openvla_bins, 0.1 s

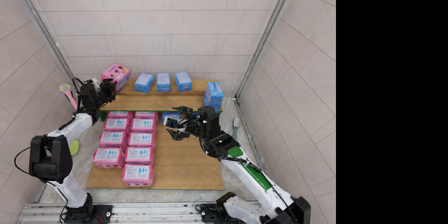R 18 32 683, -74 -27 61, -28 96 8, 93. L -282 -150 853, 36 -67 64, -28 58 77, 67. Camera 860, -1 -64 -77

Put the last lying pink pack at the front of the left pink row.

128 128 128 128 128 128 254 133 133 127 132 126 141 71
